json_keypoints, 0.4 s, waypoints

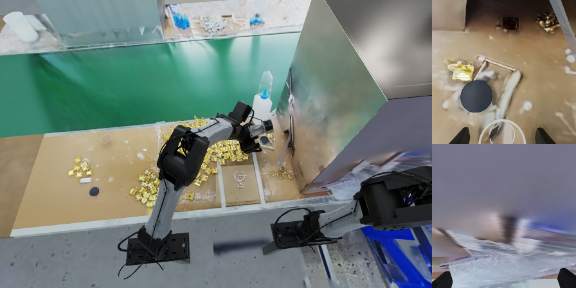R 105 -531 224, 84 -2 -55, 0 -100 3, 95. L 357 -154 32, 1 -66 -75, -100 -3 2, 61. Camera -93 47 840, 50 -3 -87, -10 -100 -2
{"right": {"points": [5.0, -528.4, 289.6, 105.4, -473.4, 222.0, 105.2, -587.9, 225.6]}, "left": {"points": [356.3, -75.4, 123.0, 316.8, -155.4, 33.1, 398.0, -152.8, 31.8]}}

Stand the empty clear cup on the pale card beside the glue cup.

{"right": {"points": [5.0, -528.3, 289.7, 105.5, -473.3, 222.1, 105.3, -587.8, 225.7]}, "left": {"points": [356.0, -75.0, 121.8, 317.4, -155.2, 31.6, 398.9, -151.8, 30.6]}}
